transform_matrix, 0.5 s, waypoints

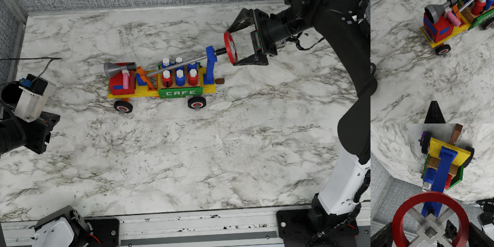R 409 -110 216, 9 74 -67, -95 -15 -29, 84. L 239 313 212, 58 -34 -74, -50 -86 0, 0. Camera -24 27 790, 38 -1 -93, -5 -100 -1
right matrix: 0.313 -0.945 0.093 0.409 -0.659 -0.146 0.737 -0.110 -0.683 -0.292 -0.669 0.216; gripper: 0.084
left matrix: 0.643 -0.504 0.577 0.239 -0.373 -0.864 -0.339 0.313 0.669 0.003 -0.743 0.212; gripper: 0.000

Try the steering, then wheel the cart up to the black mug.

right matrix: 0.502 -0.848 0.171 0.410 -0.624 -0.218 0.750 -0.107 -0.599 -0.483 -0.639 0.216; gripper: 0.082
left matrix: 0.642 -0.505 0.577 0.239 -0.372 -0.863 -0.341 0.313 0.670 0.004 -0.743 0.212
